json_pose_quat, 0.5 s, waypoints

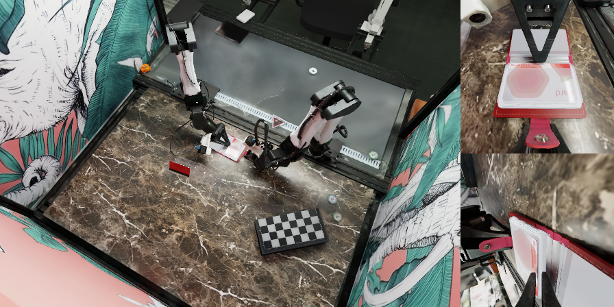R 145 -41 19, 2 80 -60, -4 -60 -80, 7. L 149 62 13, -3 -81 -58, -100 3 1, 21. Camera 687 270 1150, -40 -22 -89, -47 88 -1
{"right": {"position": [0.145, -0.041, 0.019], "rotation": [0.449, -0.893, 0.022, -0.002], "gripper": 0.007}, "left": {"position": [0.149, 0.062, 0.013], "rotation": [0.329, 0.621, -0.637, 0.316], "gripper": 0.021}}

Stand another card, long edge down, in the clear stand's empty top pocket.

{"right": {"position": [0.146, -0.033, 0.017], "rotation": [0.452, -0.892, 0.022, -0.004]}, "left": {"rotation": [0.328, 0.621, -0.637, 0.316], "gripper": 0.015}}
